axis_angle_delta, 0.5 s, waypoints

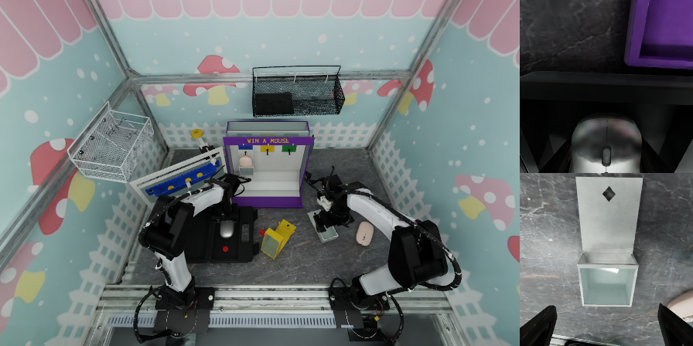R 242 -235 78, -1 1 -100, 31 -95 -1, 91. L 291 183 27, 0 1 -100, 3 -100 -1, 56. Camera -126 37 881, 62 1 -78, 0 -100 -1

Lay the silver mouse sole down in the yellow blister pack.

right position: 0.0 0.0 0.0; rotation: -0.23 0.97 0.04 0.1; gripper: 9.2
left position: 0.2 -3.9 6.2; rotation: -0.02 -0.09 -1.00 8.2; gripper: 4.2
